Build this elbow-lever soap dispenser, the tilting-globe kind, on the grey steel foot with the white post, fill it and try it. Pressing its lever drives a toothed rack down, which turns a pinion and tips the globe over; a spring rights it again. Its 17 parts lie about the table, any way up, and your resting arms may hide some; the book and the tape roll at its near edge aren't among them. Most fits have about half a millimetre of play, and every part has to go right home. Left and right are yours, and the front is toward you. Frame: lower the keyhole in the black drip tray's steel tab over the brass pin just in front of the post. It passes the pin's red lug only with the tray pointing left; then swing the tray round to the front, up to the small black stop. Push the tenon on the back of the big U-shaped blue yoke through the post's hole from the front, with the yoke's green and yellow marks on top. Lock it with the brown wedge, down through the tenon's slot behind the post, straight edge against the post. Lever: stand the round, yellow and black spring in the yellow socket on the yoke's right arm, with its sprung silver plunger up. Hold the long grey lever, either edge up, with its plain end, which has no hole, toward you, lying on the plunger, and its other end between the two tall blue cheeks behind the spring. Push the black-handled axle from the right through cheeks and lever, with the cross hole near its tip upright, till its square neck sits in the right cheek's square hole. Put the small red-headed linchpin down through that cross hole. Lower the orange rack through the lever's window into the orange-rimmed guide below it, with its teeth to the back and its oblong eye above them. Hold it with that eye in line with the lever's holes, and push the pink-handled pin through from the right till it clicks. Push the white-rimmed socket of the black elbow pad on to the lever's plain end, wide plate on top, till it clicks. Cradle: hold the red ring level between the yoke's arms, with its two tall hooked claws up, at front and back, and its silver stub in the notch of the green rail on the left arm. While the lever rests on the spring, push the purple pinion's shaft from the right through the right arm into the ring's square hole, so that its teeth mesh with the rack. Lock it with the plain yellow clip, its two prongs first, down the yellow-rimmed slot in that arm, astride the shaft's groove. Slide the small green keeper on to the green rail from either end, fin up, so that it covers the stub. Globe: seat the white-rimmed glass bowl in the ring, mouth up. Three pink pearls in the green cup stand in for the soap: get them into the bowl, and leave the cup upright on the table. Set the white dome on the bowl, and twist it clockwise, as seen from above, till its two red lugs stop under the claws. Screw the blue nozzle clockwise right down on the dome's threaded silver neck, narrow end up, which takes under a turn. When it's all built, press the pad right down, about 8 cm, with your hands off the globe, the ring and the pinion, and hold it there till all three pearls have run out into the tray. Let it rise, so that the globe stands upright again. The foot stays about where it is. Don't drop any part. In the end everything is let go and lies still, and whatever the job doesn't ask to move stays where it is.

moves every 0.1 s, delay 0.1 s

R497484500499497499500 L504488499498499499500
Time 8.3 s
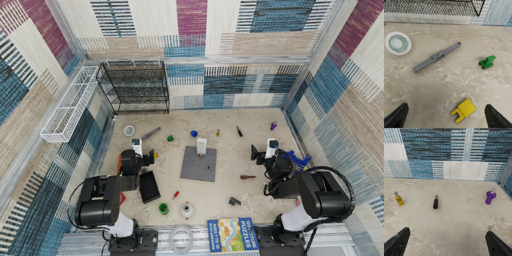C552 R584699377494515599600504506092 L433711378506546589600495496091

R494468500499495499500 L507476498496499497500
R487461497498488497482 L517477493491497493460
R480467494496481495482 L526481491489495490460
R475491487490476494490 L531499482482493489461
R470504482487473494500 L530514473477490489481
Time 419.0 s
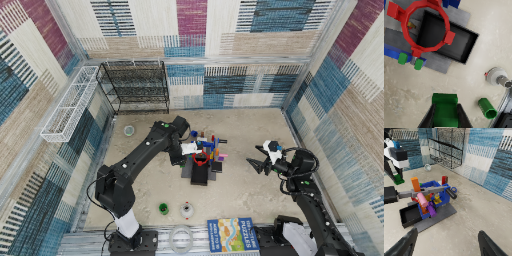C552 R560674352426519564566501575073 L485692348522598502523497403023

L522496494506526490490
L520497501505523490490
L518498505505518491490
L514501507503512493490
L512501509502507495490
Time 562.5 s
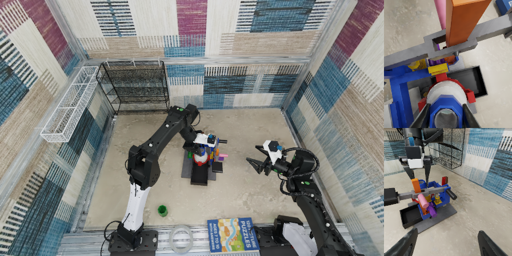C552 R560674352426519564566501575073 L508693362548585479464497407036

L497509498497500502518
L500500500500499500518
L500500499500499500517
L499497498
L494489498498499499500
L489481498496499498500
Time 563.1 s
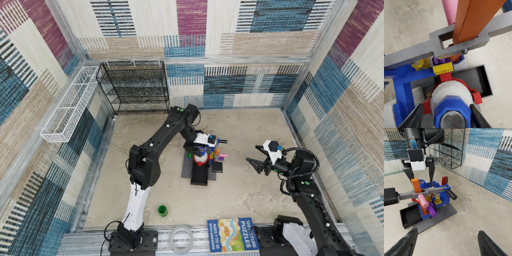C552 R560674352426519564566501575073 L508694364548586481464499407053

L488476498497491497500
L487476497497483497500
L487478494497476498500
L491471495500472497500
L495467499503470496500
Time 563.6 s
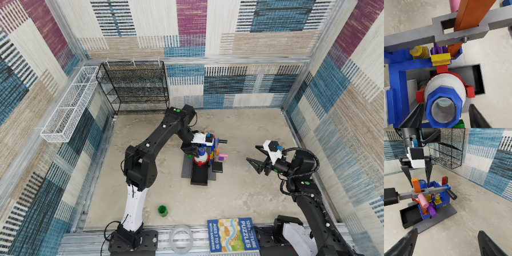C552 R560674352426519564566501575073 L504693362549586483477494403053

L497471501504469496500
L499478502503469497500
L500483502503469497500
L503484502503469497500
L504483501503469497500
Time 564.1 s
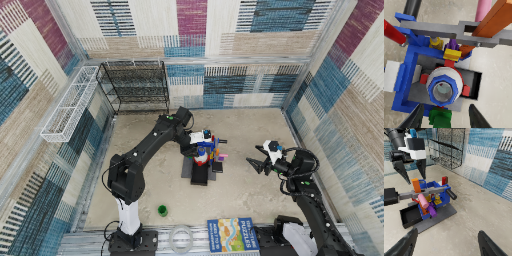C552 R560674352426519564566501575073 L502690361550587502512496401053

L503481503504468496500
L502481504505468496500
L501482503505468496500
L501481504505468496500
L501482504505467496500
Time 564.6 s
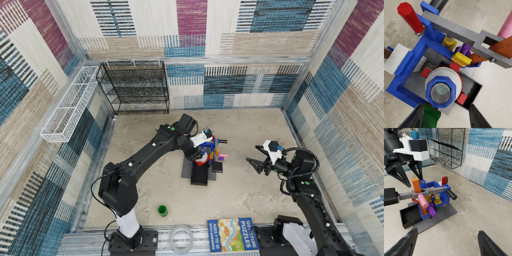C552 R560674352426519564566501575073 L504690360544588520545498411053

L500482505505467496500
L500482504505467496500
L499482504505467496500
L498483505505467496500
L498485505505466496500
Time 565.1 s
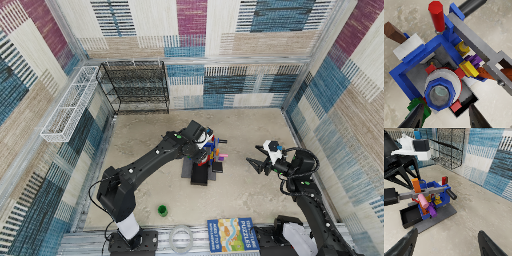C552 R560674352426519564566501575073 L506690359533588535573500431053

L497488507505466496500
L498490508505466496500
L498494511504474497500
L499498513504483497500
L498496512503489498500
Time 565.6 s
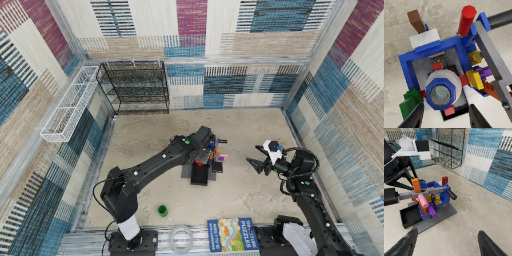C552 R560674352426519564566501575073 L507691360518587545591502460053

L499494511504493497500
L500494511504495497500
L502495511504496497500
L502498511504497497500
L502500511503497498500
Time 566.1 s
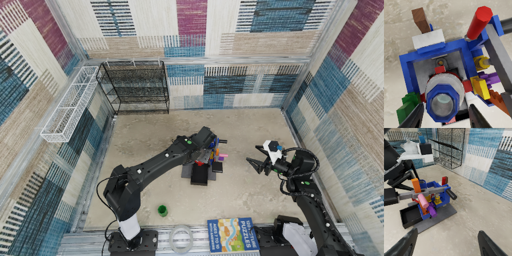C552 R560674352426519564566501575073 L507692361517587546593502462053

L501498510503498498500
L499497508503498498500
L498495507503498498500
L498494506503497498500
L497495505502497498500
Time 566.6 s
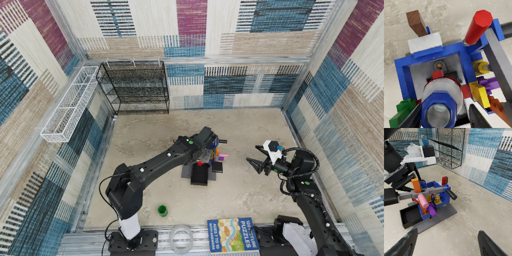C552 R560674352426519564566501575073 L508694362518586547593501462053

L496495505502498499500
L496495505502498499500
L497496503
L498496501
L499497500
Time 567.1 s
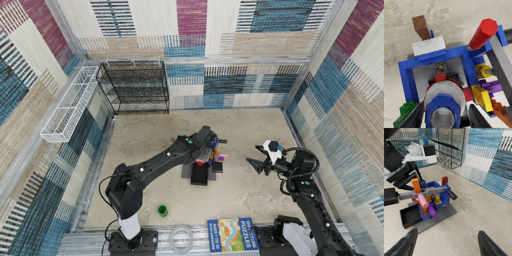C552 R560674352426519564566501575073 L508693364518586548593501464053

L499497499
L499496499
L500496499
L500496499
L500496499
L500496499
L500497499
hold
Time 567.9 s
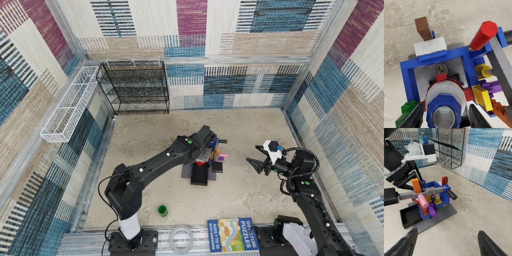C552 R560674352426519564566501575073 L508693364518585549593501464053

hold
hold
hold
L500501500500500500460
L500501500500500500460
L500501499500500500464
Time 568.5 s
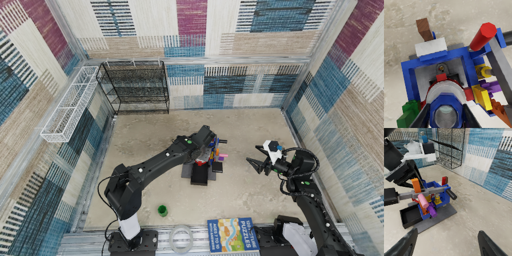C552 R560674352426519564566501575073 L507692364518585549593501464037

L501501499500500500464
L500501499500500500464
hold
hold
hold
hold
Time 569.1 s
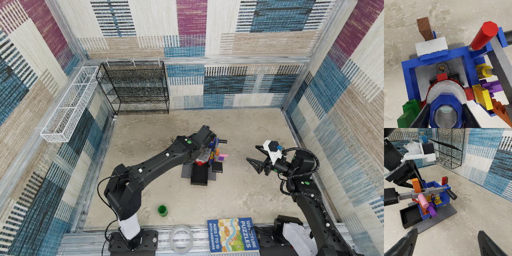C552 R560674352426519564566501575073 L507692364518585550594501465036

L499508497497504502490
L497514494495507503490
L497515493495508503490
L496520491493509504490
L495524490492509505490
L494527488490510506490
L494528488490509506490
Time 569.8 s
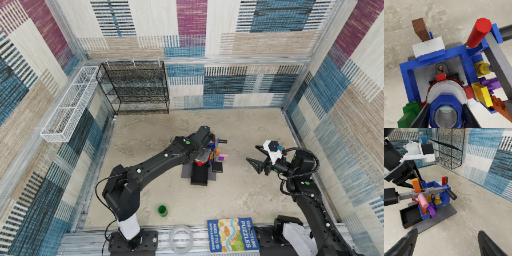C552 R560674352426519564566501575073 L507692363521585549591502459036

L493528488490514506490
L493528488490520506490
L494528488490525505490
L494528488489527506490
L494528487489528506490
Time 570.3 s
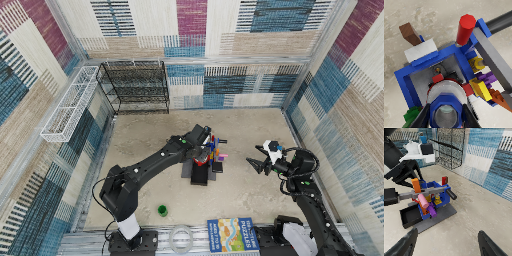C552 R560674352426519564566501575073 L507693364529585544583501444036

L494528486489529506490
L494527486490530506490
L494527486490530506490
L494526487490530506490
L494526489490529506490
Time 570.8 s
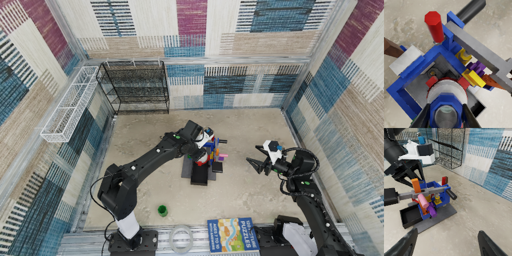C552 R560674352426519564566501575073 L507693363542585533561500421036

L494525489490529506490
L494525488490530506490
L494524487490530505490
L494523487490530505490
L494523487490530505490
